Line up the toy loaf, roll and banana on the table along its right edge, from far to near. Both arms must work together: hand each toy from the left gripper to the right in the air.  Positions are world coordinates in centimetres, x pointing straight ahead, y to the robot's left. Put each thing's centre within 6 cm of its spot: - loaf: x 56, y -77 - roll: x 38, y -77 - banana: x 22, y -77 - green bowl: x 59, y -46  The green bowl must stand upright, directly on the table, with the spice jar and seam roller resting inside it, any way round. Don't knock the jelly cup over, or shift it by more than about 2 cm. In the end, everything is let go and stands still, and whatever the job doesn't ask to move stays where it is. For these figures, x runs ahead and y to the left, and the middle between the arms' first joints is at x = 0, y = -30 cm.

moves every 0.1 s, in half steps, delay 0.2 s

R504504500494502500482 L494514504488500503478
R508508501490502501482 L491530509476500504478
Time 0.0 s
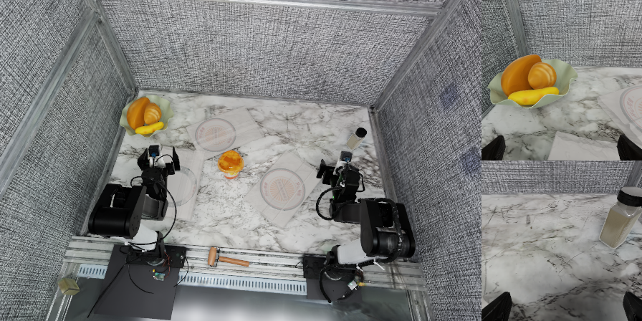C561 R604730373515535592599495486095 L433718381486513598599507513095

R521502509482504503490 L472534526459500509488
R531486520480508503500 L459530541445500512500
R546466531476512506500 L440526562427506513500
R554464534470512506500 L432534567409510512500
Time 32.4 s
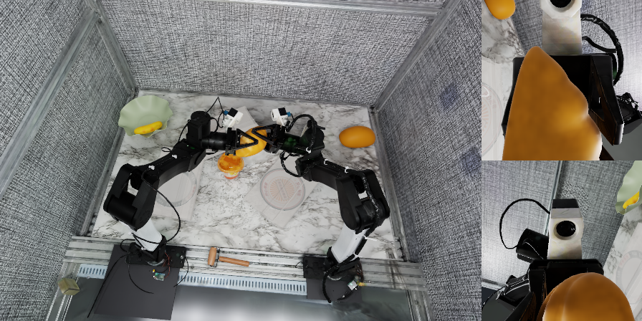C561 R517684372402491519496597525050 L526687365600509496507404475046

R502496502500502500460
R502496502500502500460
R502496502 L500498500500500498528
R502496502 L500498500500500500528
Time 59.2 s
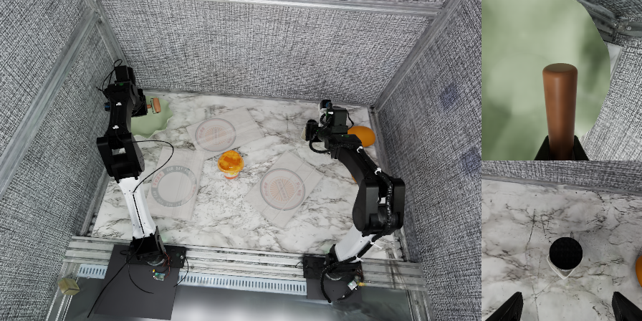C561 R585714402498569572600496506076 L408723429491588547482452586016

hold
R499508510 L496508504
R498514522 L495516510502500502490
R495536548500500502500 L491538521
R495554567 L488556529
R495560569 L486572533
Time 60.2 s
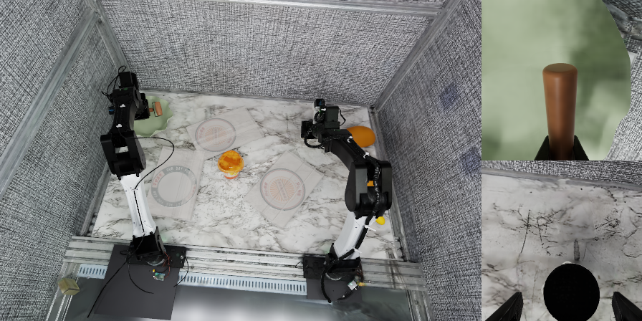C561 R584726413498571570600496507076 L406736433491589546482453587016

R499500516 L494506524506500502490
R501500508 L495496516506500502490
R500502506 L497494510
R500502506 L497494508
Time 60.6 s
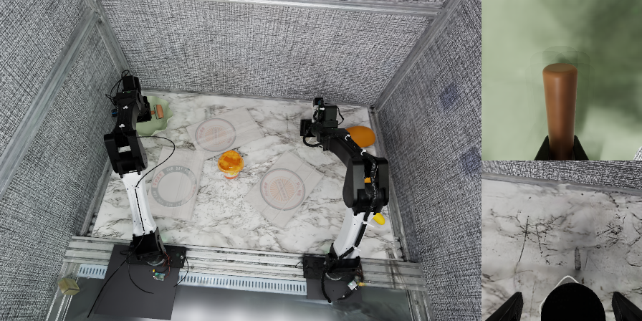C561 R584727416498570572600496507076 L405742436491589545482454587016

R500504506 L498496506
R500504504 L496496506504500502524
R500504502 L498496506504500502524
L498498504502500500520
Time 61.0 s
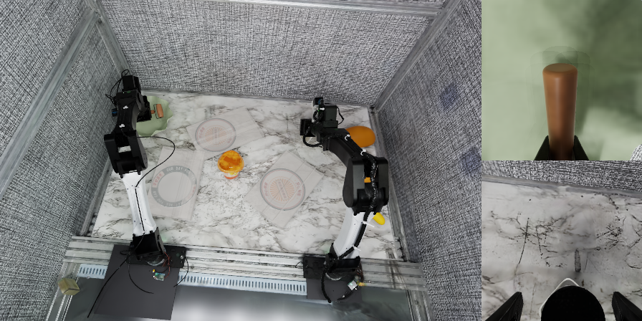C561 R584727416498569572600496507076 L405742437491588546482453586018

hold
hold
hold
R500502498498500500460 L501492492
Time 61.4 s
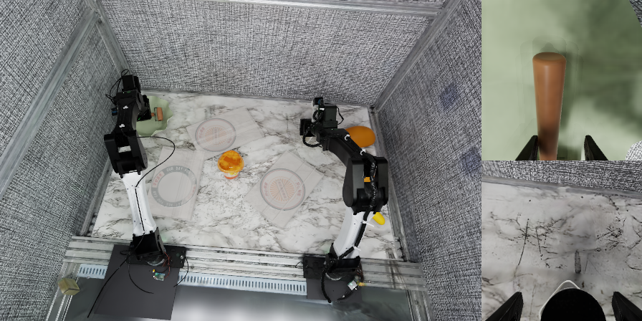C561 R584727417498569573600496507076 L405742438490588547482452586039

R500502498498500500460 L503484486
R500502498498500500460 L506456472
R502502498498500498461 L511426457
R501494492496500498462 L516376441508500501500
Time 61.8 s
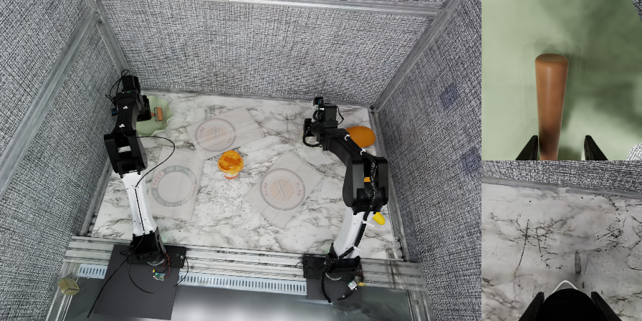C561 R584727417498568573600497506040 L405743437490588546482453586039

R501484486494500498462 L519336431516500505500
R508454471492502499490 L526344412526498506500
R515422461494502498490 L530370408533496508500
R550390440498510498490 L536432387533496508500
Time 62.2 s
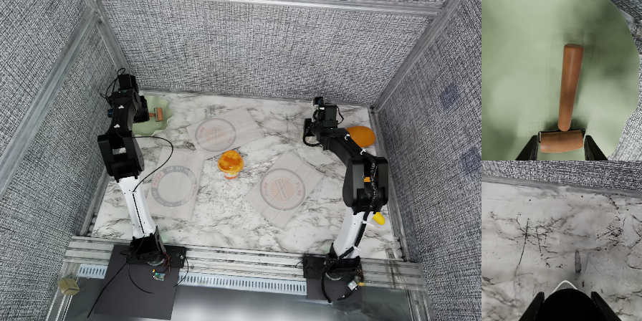C561 R584727416498570572600497506039 L407730427490588546482453586039

R583358430506516500490 L536470385533496508500
R606354435514522499490 L537502399529496508526
R618376438516526499490 L535508423528498506526
R589424448510520497490 L523502458524498506514
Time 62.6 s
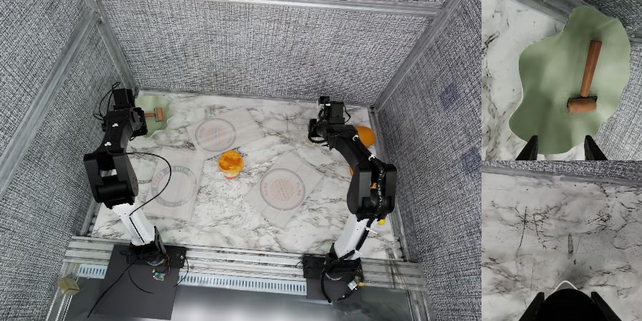C561 R592714408501573569600497501039 L412725402486583554480444581051

R559462458504514498490 L516500473518500505500
R530480472502508498490 L510486493514500503500
R515476481504504498490 L508480499512500503500
R511466487508502497490 L508476503510500501500
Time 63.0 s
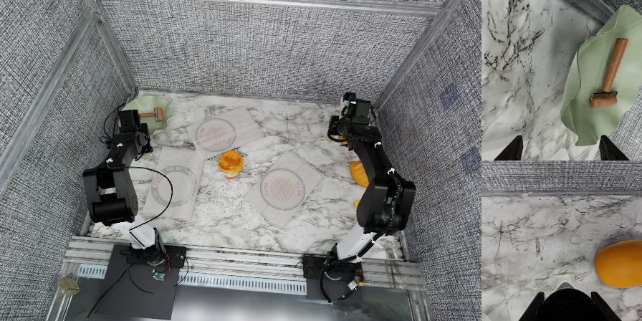C561 R603708402507572569600497492039 L415729395485580558481440577065

R511462491510502497490 L508480501508500501500
R510460493510502497490 L508482497506502502500
R510460493510502497490 L510484495506502502500
R510464493510502497490 L508486497
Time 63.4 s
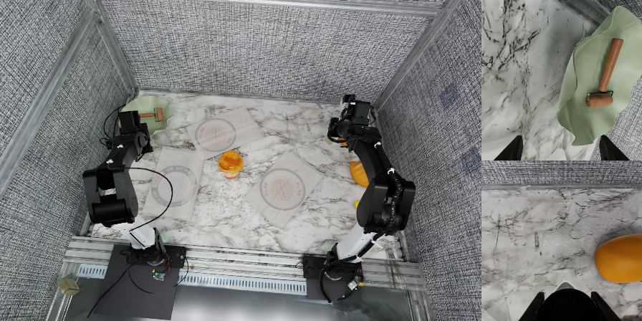C561 R603708402507573568600497492039 L415728396484578560480438576065

R510474495508502497490 L506492498
R508488497 L500498500
R504500504
R500504504
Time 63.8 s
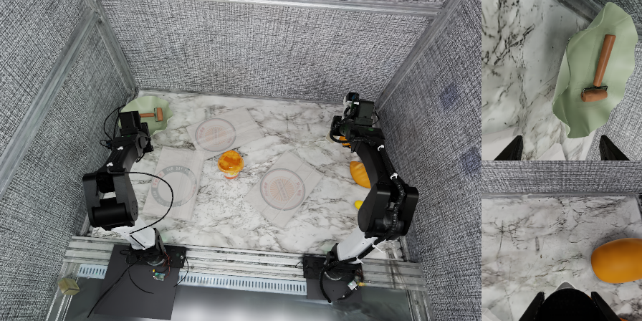C561 R604703400508570571600497492039 L416726395484577562481436574065

R500504506
R500504504
R500504504
R500504502
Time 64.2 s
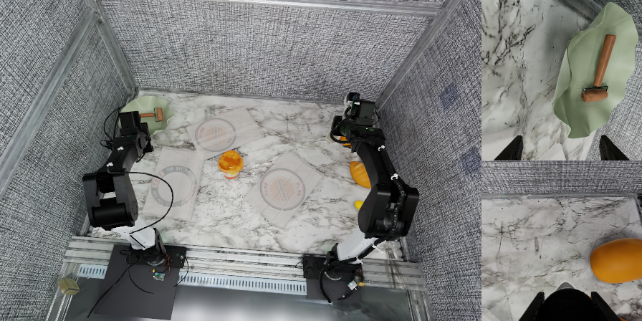C561 R604703400508570571600497491039 L416726395484577562481436574065

R500504502
R500504502
R500504502
R500504502
R500504502
R500504502
R500504502
R500504502
R500504502
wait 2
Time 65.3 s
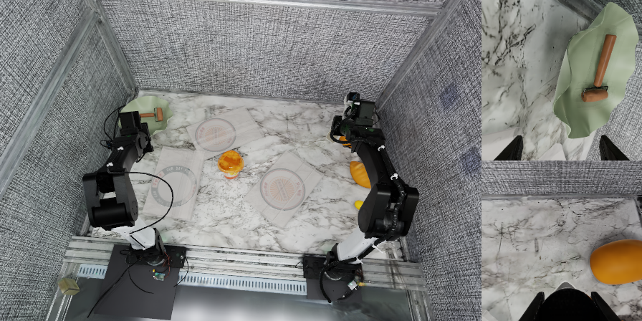C561 R604704401508569572600497492039 L416726395484577562481436574065

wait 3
L499508510
L498516522502500500500
L491540541
L486562557
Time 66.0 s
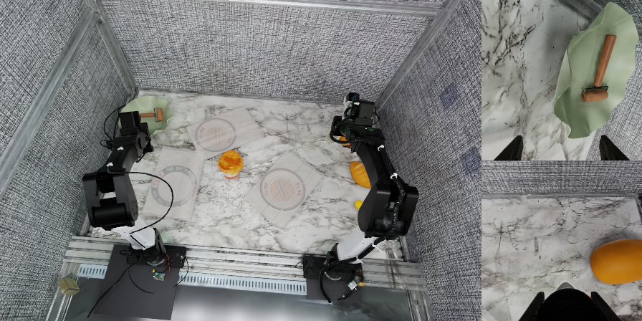C561 R604704401508570571600497492039 L416726395484576562481436574065

L484568561
L486552561
L488526555508500501500
L489512547508500501500
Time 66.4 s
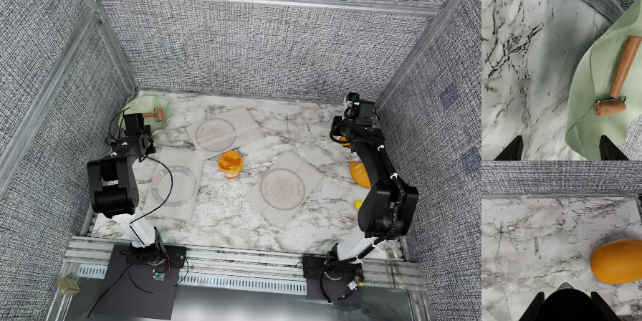C561 R604704401508570571600497492039 L415738400485579559481439577065

L492504535506500502500
L494500524
L495500518
L495500518
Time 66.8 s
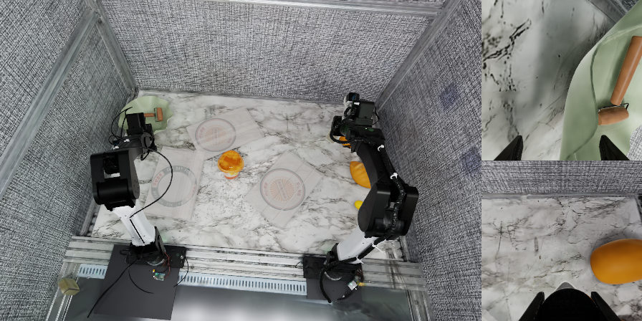C561 R604704401508570571600497492039 L414740404484578561481437575065

L495502516
L495502516
L497504512500500500460
L496502506500500500460
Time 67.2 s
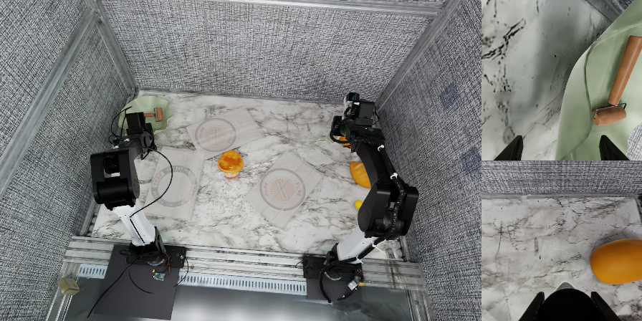C561 R604704401508570571600497492039 L414740406484577562481436575065

L498500502500500500460
L498500500500500500474
L498500500500500500484
L498500500500500500489
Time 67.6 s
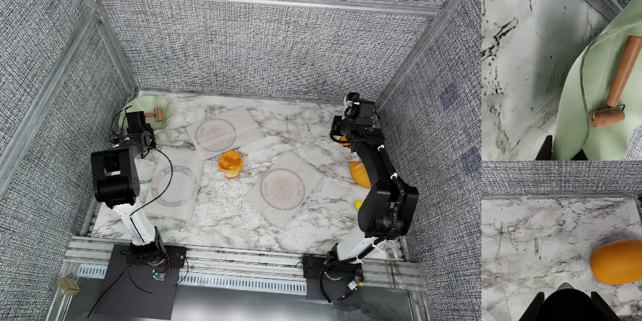C561 R604704401508569572600497492039 L414740406484577562481436575013

L500500500500500500489
L498498500500500500489
L500488494
L501478488496500498490
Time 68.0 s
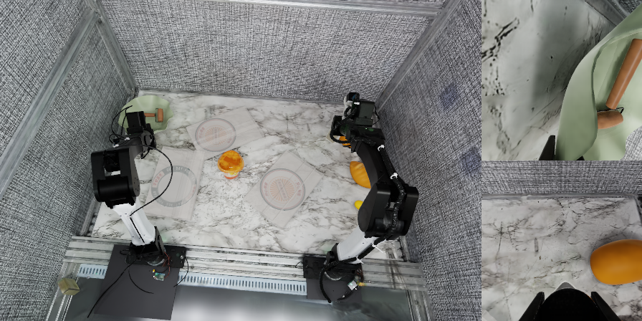C561 R604704401508569572600497492039 L413740406484577562481436575011

L509446487494502498490
L515416485494504498490
L546380493498510500490
L575352505504518502490
L610350520510526501490
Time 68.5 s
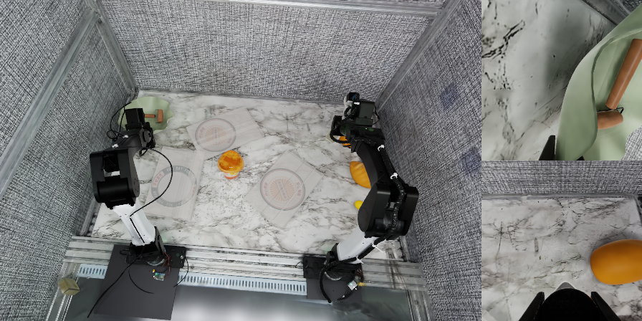C561 R604704401508569572600497492039 L414736404485581556480442579011

L636364523512530501490
L645398516508532499490
L647422512504530500490
L647434512506530500490
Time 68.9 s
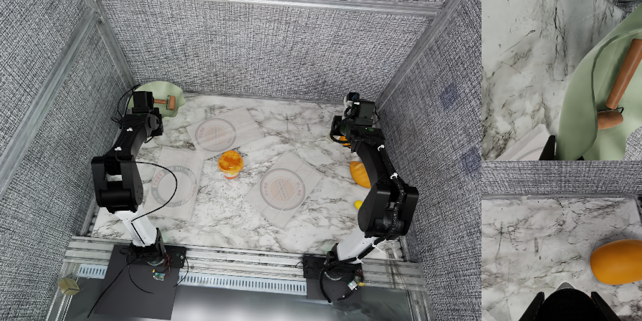C561 R604704401508569572600497492039 L430719409493579561492439579011

L650444518506528500490
L651462516504528500490
L651476514502526500490
L651482506504526500490
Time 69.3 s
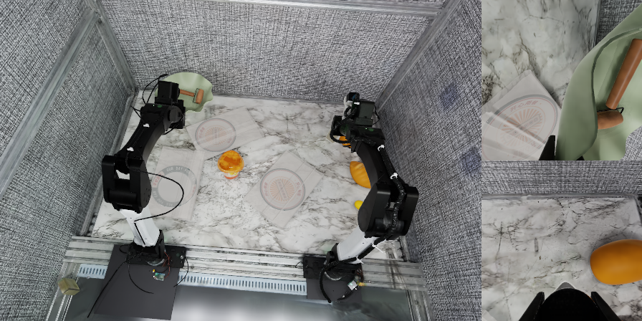C561 R604704401508569572600497492039 L459709413506578562509438578011

L650482502506526500490
L650486498508524499490
L652488497508524497490
L652494494508524497490
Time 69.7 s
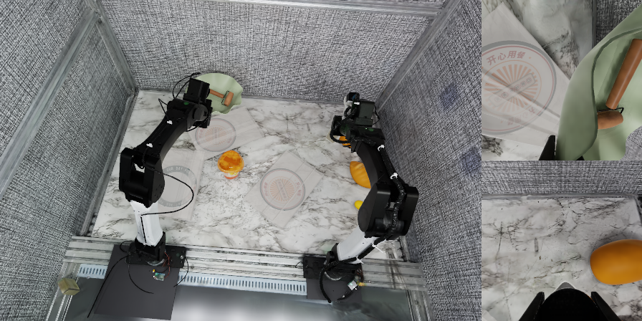C561 R604704401508569572600497492039 L481710413515579559521439577011

L652500490508522497490
L649508484508522497490
L647514482508522495490
L645522484508520495490
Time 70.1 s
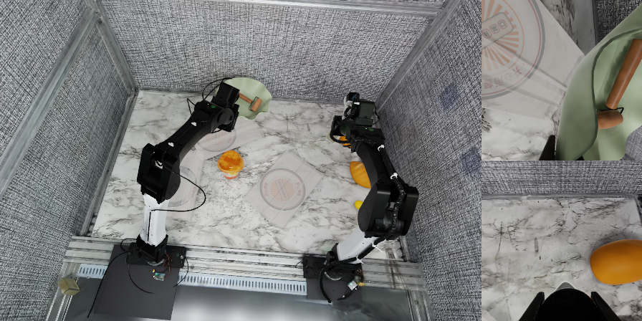C561 R604704401508569572600497492039 L506713410524579556532439572011

L646526488508518495490
L642536496510516493490
L638546498510514493490
L609554507510508493490
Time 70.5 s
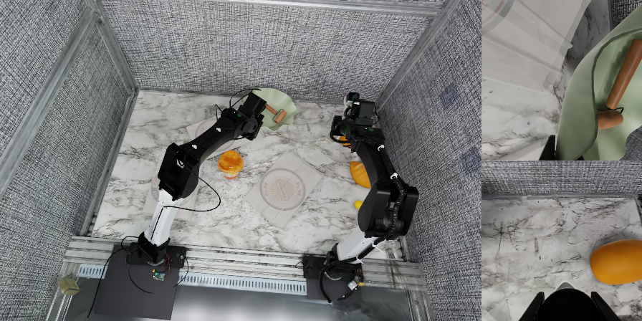C561 R604704401508569572600497492039 L530722406531580551542440568011

L587556516511504491490
L556544520511500491490
L540528525511498491490
L528504528513496491490
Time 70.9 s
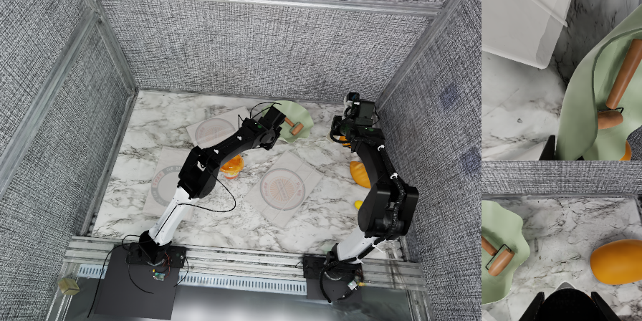C561 R604704401508569572600497492039 L547739404534581547549442565011

L519506521510498493490
L513502513508498495490
L511500507506498498490
L506498506
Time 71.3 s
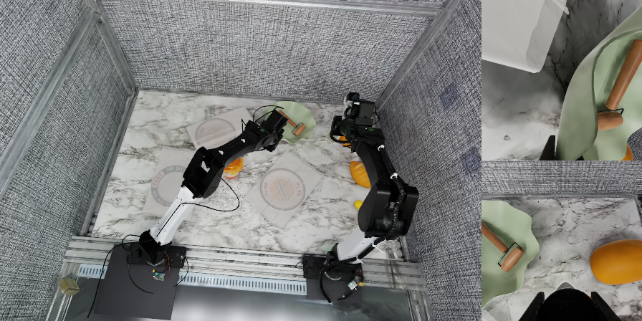C561 R604704401508569572600497492039 L550741407537578550546438563011

L506498506
L506498506
L506498504
L506498504
L504498504
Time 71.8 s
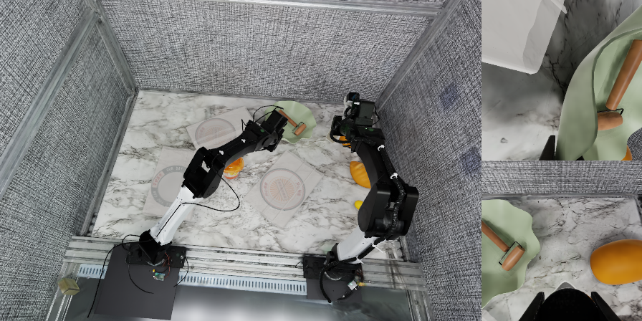C561 R604704401508569572600497492039 L550741407537578551546437563011

L502498504
hold
hold
hold
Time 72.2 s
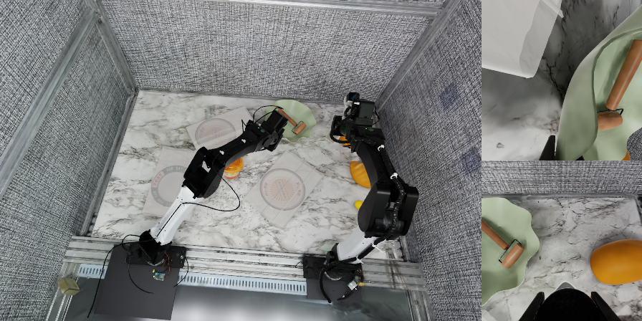C561 R604704401508569572600497492039 L550741408536577552545436563011

hold
L500496500500500500540
L500498498500500500540
L500500498498500500540
L495508492496502502517
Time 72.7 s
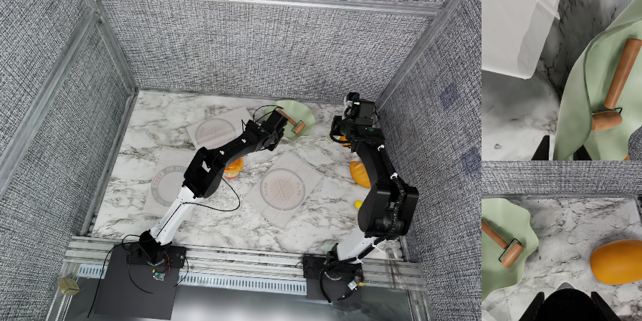C561 R604704401508569572600497492039 L550740409536576553544435562034

L495510492494502502511
L495510490
L495510490
L497508490
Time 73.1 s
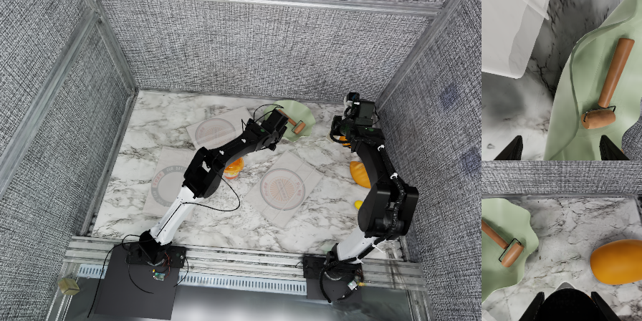C561 R604704401508569572600497492039 L550739409537576554544435562065

L499506492
L497498488
L493488486
L482466473
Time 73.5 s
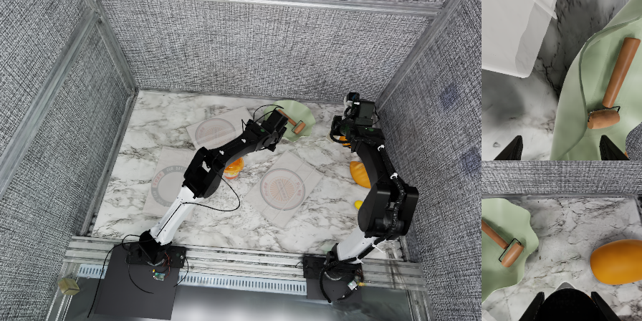C561 R604704401508569572600497492039 L550740409536577553545436563065

L471434462
R490496503498498500490 L461380453502500498500
R480494505498496500490 L456336449506500494500
R451482521498490500490 L445316462507502491500
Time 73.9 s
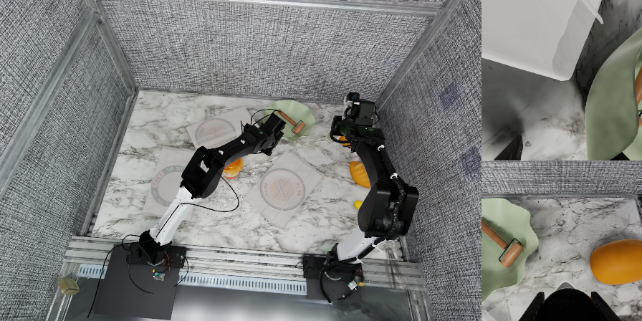C561 R604704401508569571600497492039 L545743404533581548548442566065

R426478533496484500490 L430326469504502494500
R383482554496474500490 L410354480
R358490564496470500490 L391382491500502500500
R348518569496470500490 L390412498502500500500
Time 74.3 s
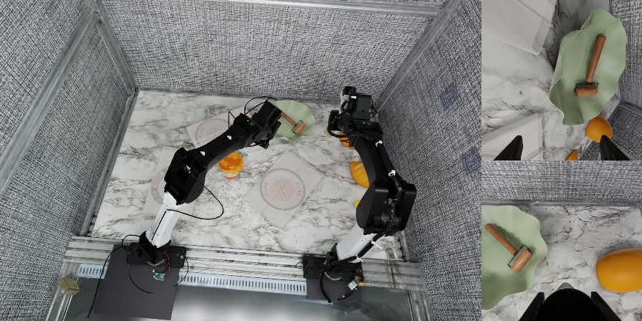C561 R596698407504568573600496498039 L538714398537578551545437563065

R348542569496470500490 L397434493
R375560555494476500490 L425464487504504500514
R397564547494482500490 L449484487504506502514
R432548531496488500490 L475488492504506500508
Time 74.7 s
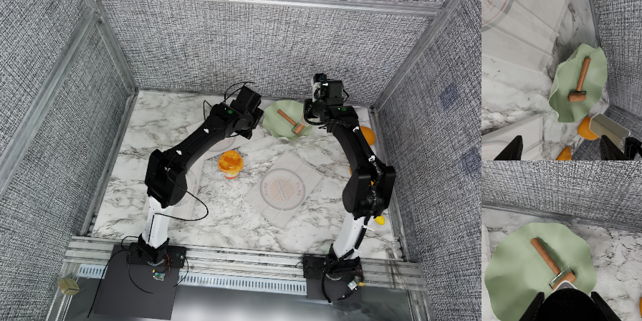C561 R574700418492568573599496513039 L522704399535578552543437565068

R451530521500492502490 L490480497506504498500
R471510512 L496470500510504495500
R483498509 L496468502510502495500
R485494509 L496468502510502495500
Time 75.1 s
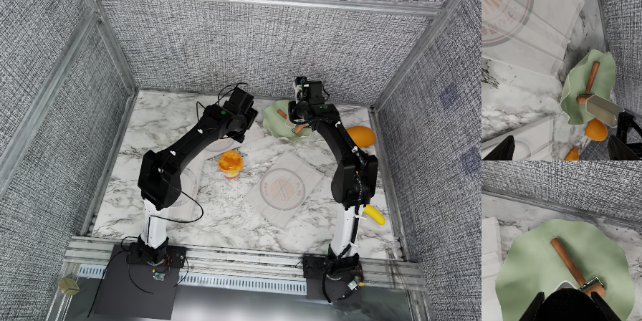C561 R564709423488571569598496520039 L518706397534580550546440565079

R484496507 L496466502510502495500
R486498505 L496470502508500495500
R486500505 L496480502
R486500505 L498494502
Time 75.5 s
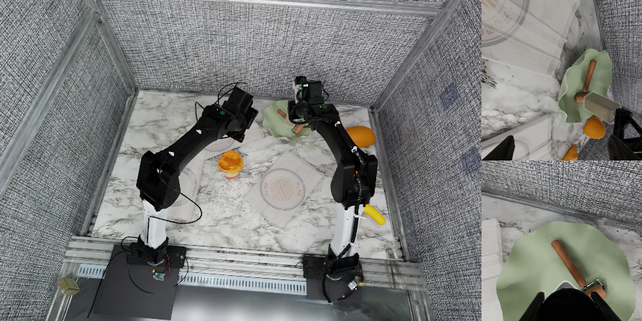C561 R564708423488570570598496520039 L518704397536578551545437564079

R488502503 L500506500
R494502500 L500508500
L500508500
L500504500
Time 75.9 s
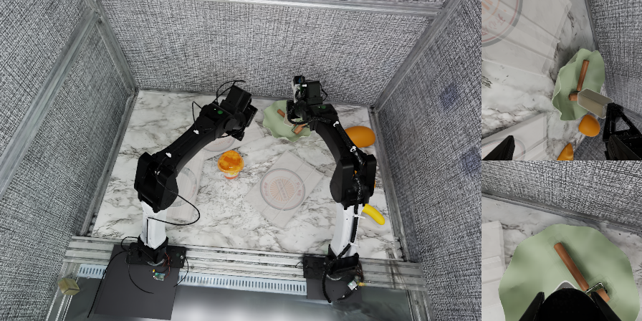C561 R562708424487569571598496521039 L517701398537576553544436562079

L500504500
L500504500
L500504500
L500504500
L500504500
L500504500
L500504500
L500504500
hold
L500504500
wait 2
L500504500
hold
R494508506
R491516513504498500490
R485544521
R480574529
R483598521
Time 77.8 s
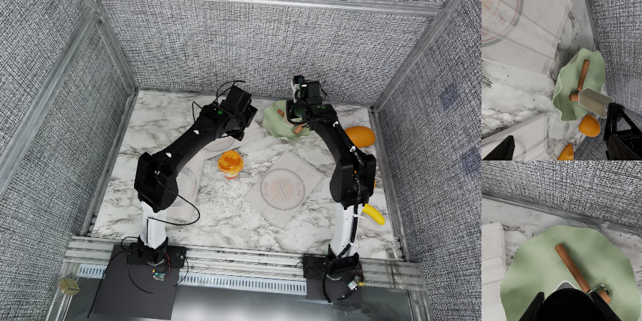C561 R562708425487568573598497521039 L517702398537577553544436562079

R485604509
R488582499496498498490
R490552501
R488524507
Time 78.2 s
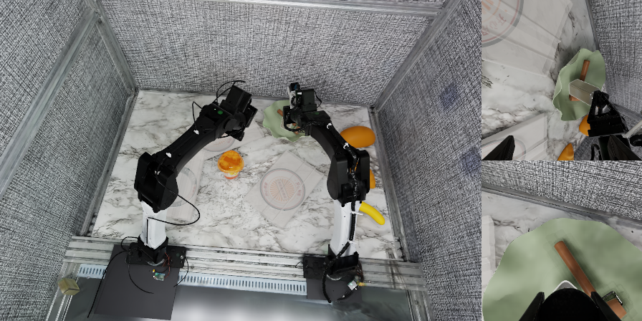C561 R561721426487570571598497521039 L517702398537577553544436562079

R488514507
R490512505
R490516501
R490518499
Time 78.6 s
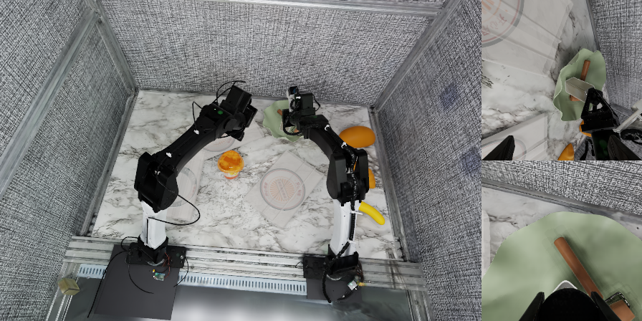C561 R561724427487568572598497521039 L517702398537577553544436563079

R492518499
R492518499496498500532
R496518498496498500532
R498512498496500500528
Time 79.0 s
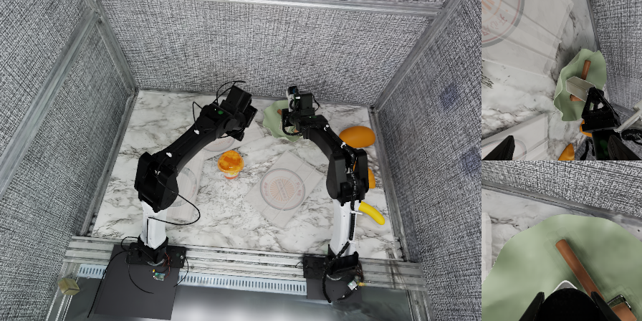C561 R560724427486568572598497522042 L517702398537577553545436563079

R502514496
R502516494494500498500
R502514494494500498500
R503504486494500498500
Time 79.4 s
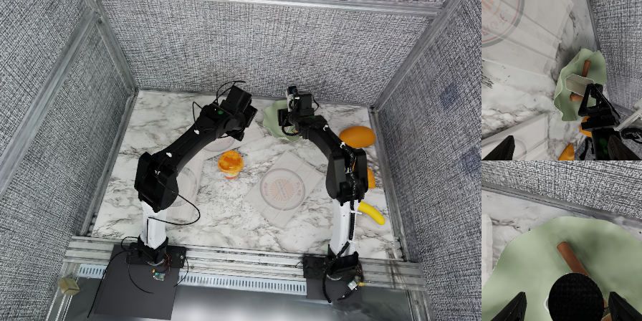C561 R559724428486567573598497522070 L517702398537577553545436563079

R505496480
R509476461
R514456441
R519414423498500500500
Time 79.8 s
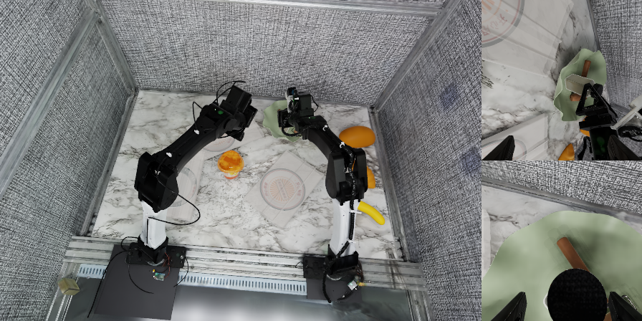C561 R560726427487569571598497522070 L517702398537577553545436563079

R518368419
R517354429510500501500
R515372431508500501500
R512416445504500500525
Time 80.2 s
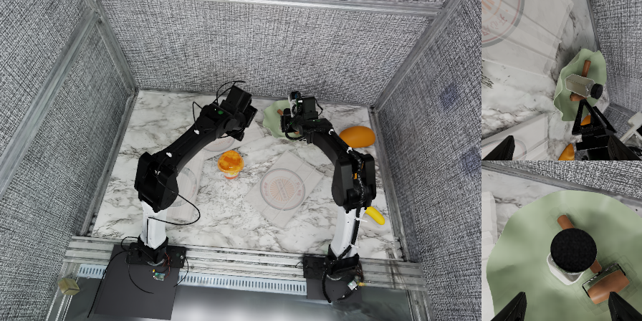C561 R562719416487571569598497522070 L517702398537577553545436563079

R509452455498500500525
R506478468496500498514
R504482476
R505478482
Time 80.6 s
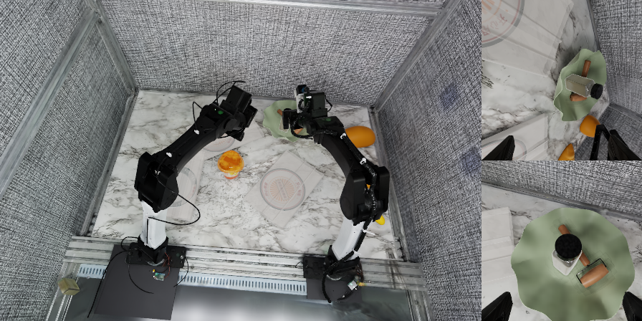C561 R563706411486569571598497522094 L517702398537577553545436563079

R503474484
R503472486
R503472488
R503474488
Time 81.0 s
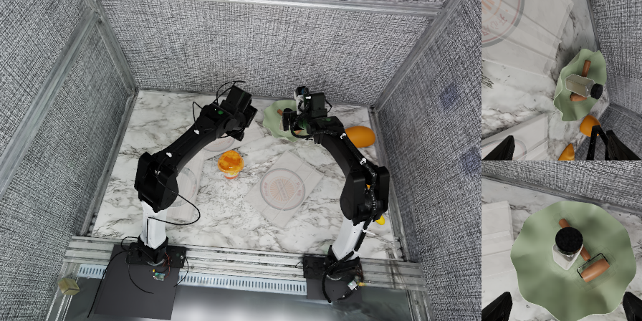C561 R563707410487571570598497522094 L517702398537577553545436563079

R501480492
R502492496
hold
R500508500
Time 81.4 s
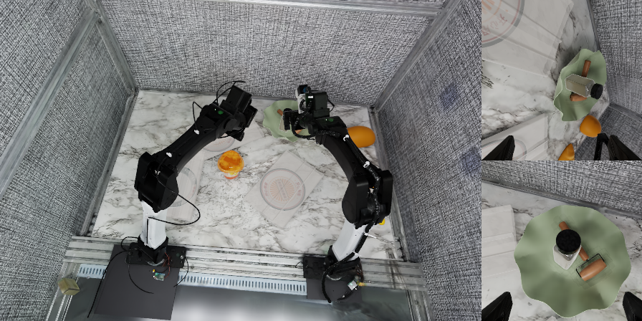C561 R564703408486569571598497522094 L517702398537577553545436563079

R500506500
R500504500
R500504500
hold
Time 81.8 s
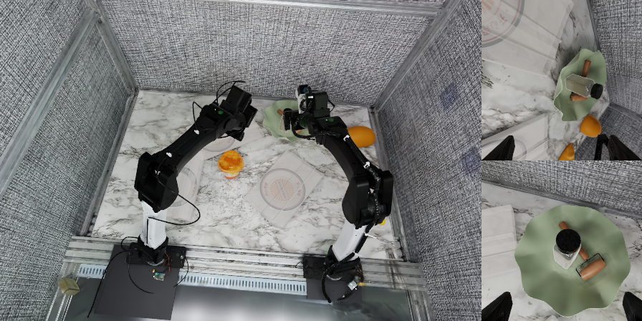C561 R564703408486569571598497522094 L517702398537577553545436563079

hold
hold
hold
hold
